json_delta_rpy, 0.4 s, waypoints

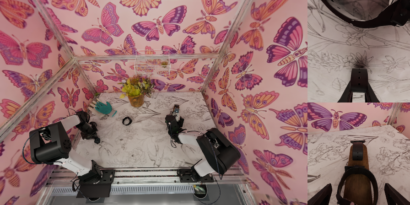R 371 -216 106, 87 -27 -41, -29 -96 2, 84. L 245 406 32, -7 -5 -100, 63 -77 0, 20. Camera -53 -51 798, 64 0 -77, -1 -100 -1

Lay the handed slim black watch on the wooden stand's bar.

{"right": {"position": {"x": -64.2, "y": 27.4, "z": 30.6}, "rotation": {"roll": 0.3, "pitch": -0.4, "yaw": 2.5}}, "left": {"position": {"x": 4.5, "y": -28.5, "z": 73.9}, "rotation": {"roll": 0.1, "pitch": -0.1, "yaw": -2.0}, "grip": 0.00}}
